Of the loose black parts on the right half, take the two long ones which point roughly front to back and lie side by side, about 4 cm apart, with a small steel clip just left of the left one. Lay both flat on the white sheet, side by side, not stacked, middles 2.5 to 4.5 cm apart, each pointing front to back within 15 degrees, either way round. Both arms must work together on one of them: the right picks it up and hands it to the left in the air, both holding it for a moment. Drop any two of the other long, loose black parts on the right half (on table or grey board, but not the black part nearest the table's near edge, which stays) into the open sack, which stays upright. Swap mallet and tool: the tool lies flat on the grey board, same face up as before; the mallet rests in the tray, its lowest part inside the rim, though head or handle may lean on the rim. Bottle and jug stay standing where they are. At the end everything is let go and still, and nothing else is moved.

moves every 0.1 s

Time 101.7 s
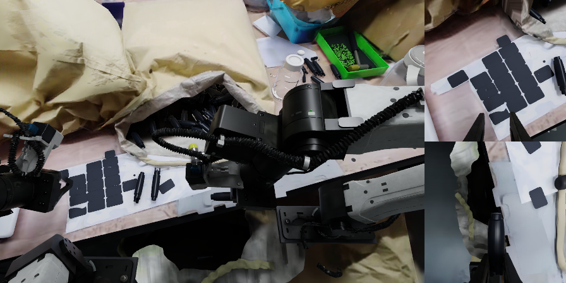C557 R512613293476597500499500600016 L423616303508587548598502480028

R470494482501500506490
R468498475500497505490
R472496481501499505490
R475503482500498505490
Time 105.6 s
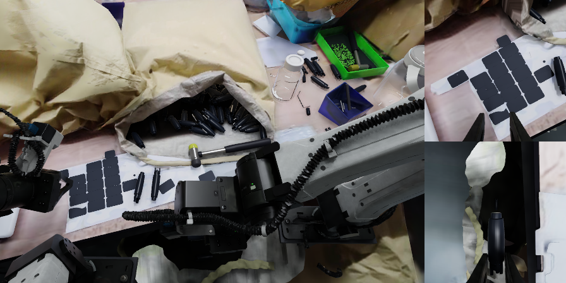C557 R501631280475597496486501599029 L423616303508587548598502480028

R501499500500500500520
hold
hold
hold
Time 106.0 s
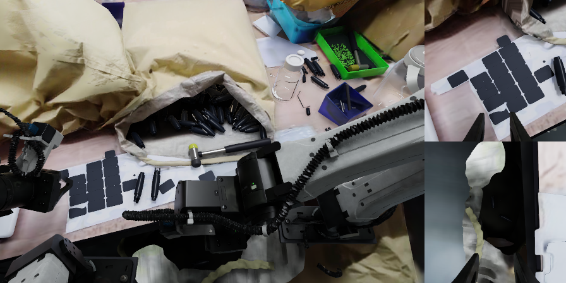C557 R501631280474597496486500599039 L423616303508587548598502480028

R499483501500501501500
R496467502500501503500
R501452508501504504500
R507445514502507504500
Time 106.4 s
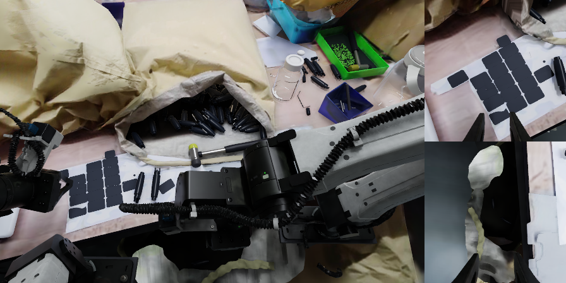C557 R501622280471596497487500599039 L423616303508587548598502480028

R519455522502509502500
R529467528502509499500
R533476531502509497500
R524483522501505497500
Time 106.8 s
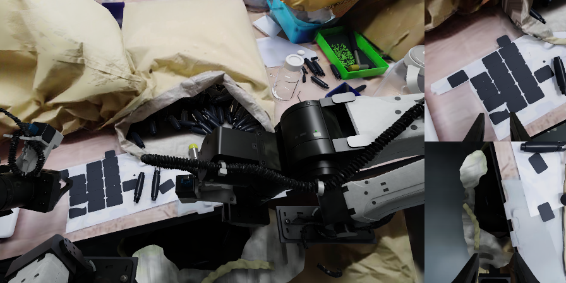C557 R509612289469595501500499600039 L423616303508587548598502480028

R520483523501503499500
R519482526501503500500
R522478531501504502500
R514481519
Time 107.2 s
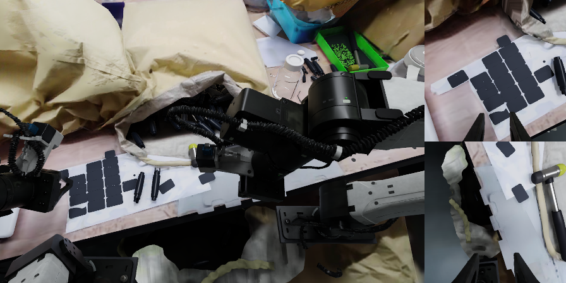C557 R516608299470595508512495599039 L423616303508587548598502480028

R512482518500498502500
R512483521500498502500
R512482526500501503500
R512480527500500503500
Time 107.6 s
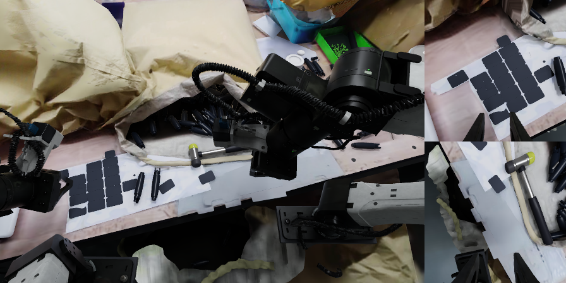C557 R523604308472595512520493598039 L423616303508587548598502480028

R511480528500499503500
R508482525500498503500
R507484527500498503500
R507484529500497503500
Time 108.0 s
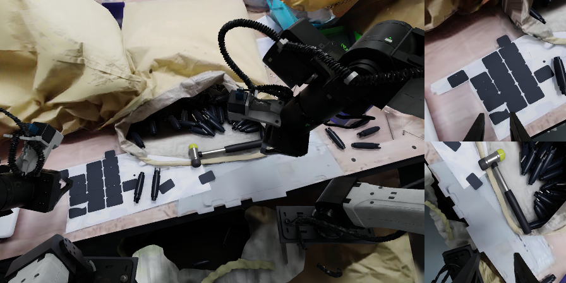C557 R529600318472595517528491596039 L423616303508587548598502480028

R507483533500499504500
R506483535501499505500
R505482535502498506500
R505481537503499506500
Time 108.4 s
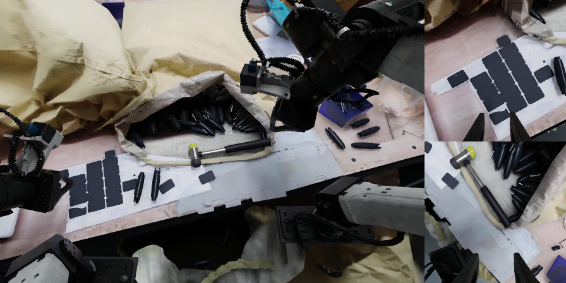C557 R535597330474595519536491593039 L423616303508587548598502480028

R500482530503497506500
R500483532504497506500
R502484535504499507500
R505482543505501507500
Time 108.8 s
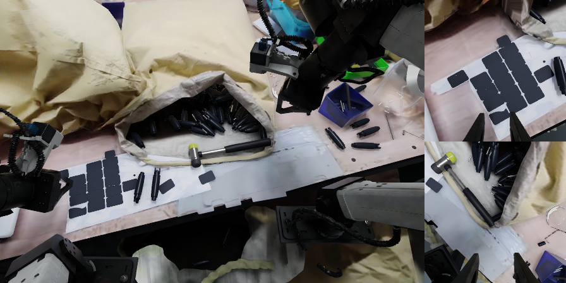C557 R539594339475594522542490590039 L423616303508587548598502480028

R501483536505499507500
R501483538506499507500
R503482541506501507500
R508481548507503507500
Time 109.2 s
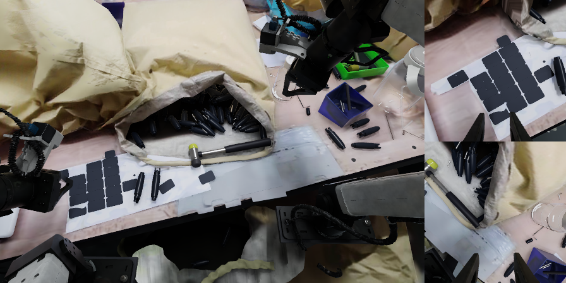C557 R544591349475594525548489587039 L423616303508587548598502480028

R504484541507501506500
R505485540507501506500
R507485542506503507500
R512484550506505507500
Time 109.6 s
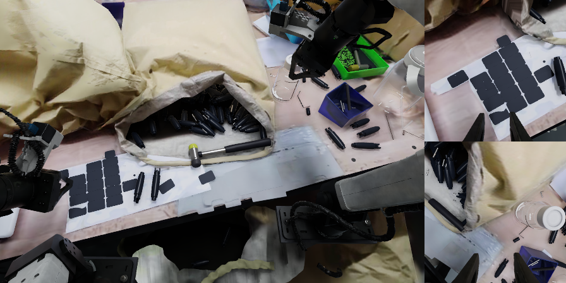C557 R549588359476593529555488583039 L423616303508587548598502480028

R508487542506503507500
R508488541507503507500
R510487542507504507500
R515486550507507507500
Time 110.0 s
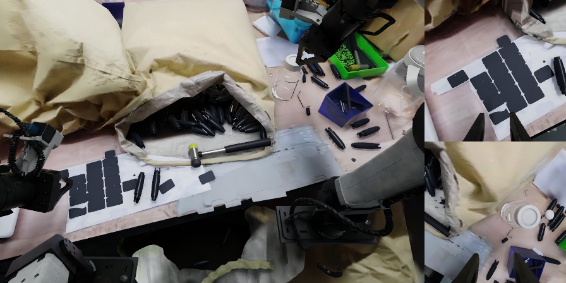C557 R555587369478592533562487578039 L423616303508587548598502480028

R511488544507505507500
R512491542506506507500
R515491542506507507500
R520490549507509507500
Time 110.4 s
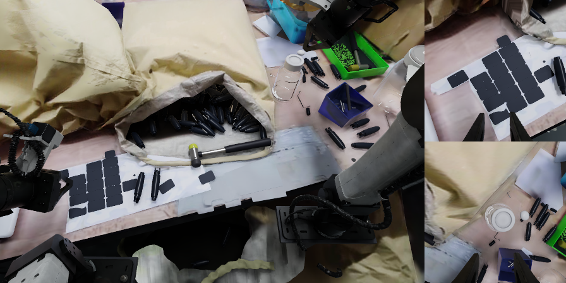C557 R561585379480591537569486571039 L423616303508587548598502480028

R515492541506507507500
R517495540506507507500
R520496541507507506500
R526497546507509506500
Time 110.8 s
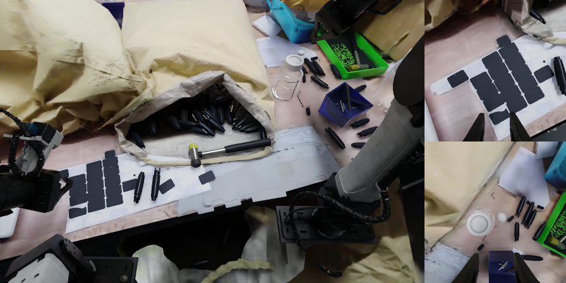C557 R568585388482590540576486564039 L423616303508587548598502480028

R521498540507507505500
R522499539507508505500
R525500539507509504500
R532501544508511504500
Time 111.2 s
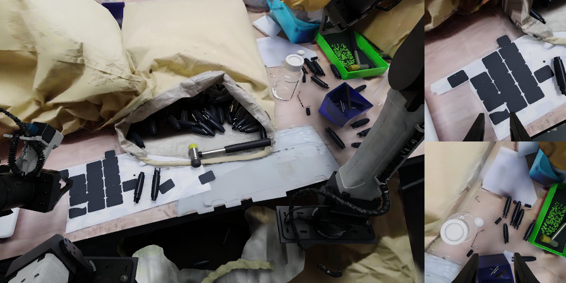C557 R576586395485589544582486556039 L423616303508587548598502480028

R528502538508509503500
R530505536507509503500
R532506537508510503500
R539507541509512503500
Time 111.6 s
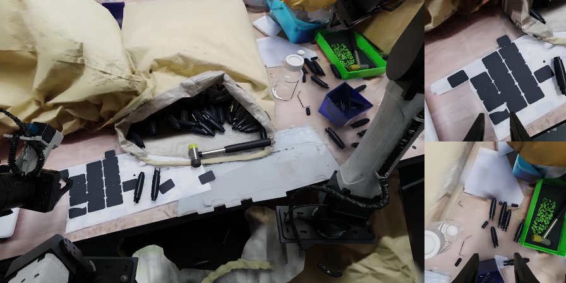C557 R585589402488588547587487547039 L423616303508587548598502480028

R533507535508510503500
R535509534508511503500
R536509534509511502500
R542512536509513502500
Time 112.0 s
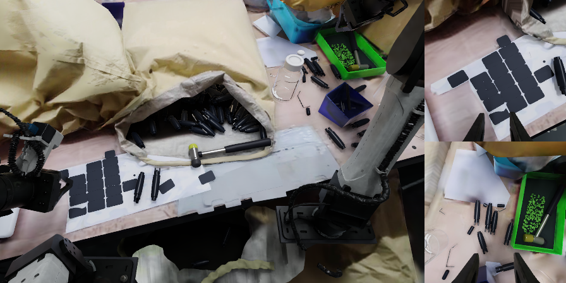C557 R594593408492586550593488536039 L423616303508587548598502480028

R537510532508511502500
R538514529508512502500
R538516527508512502500
R543520527508514502500
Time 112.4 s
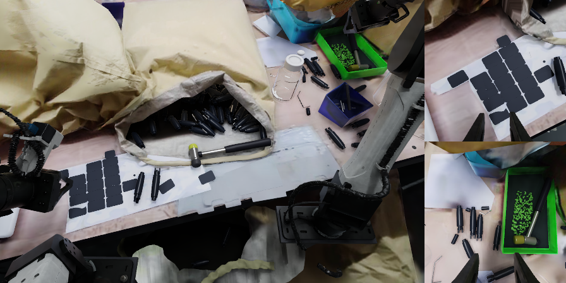C557 R604598412496585553597489524039 L423616303508587548598502480028

R537521524507512501500
R538526521506513502500
R537528519506513502500
R541535518506515503500
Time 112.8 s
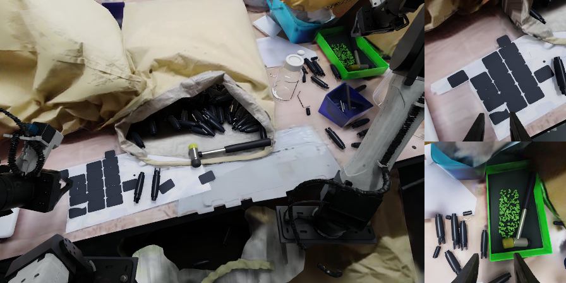C557 R613603415502583556599491511039 L423616303508587548598502480028

R536534515504513502500
R538533516505514502500
R540530518507515501500
R543530519508516501500
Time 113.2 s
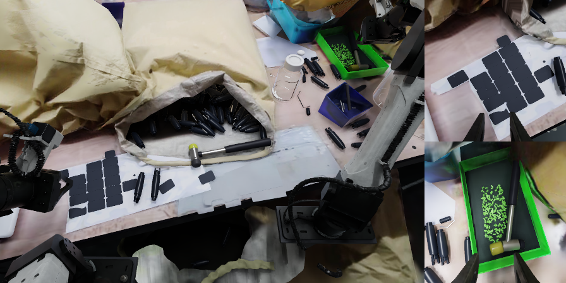C557 R622611417508582556600493497039 L423616303508587548598502480028

R536526515507513501500
R526525521507509500500
R517521526507506499500
R512519530507504499500
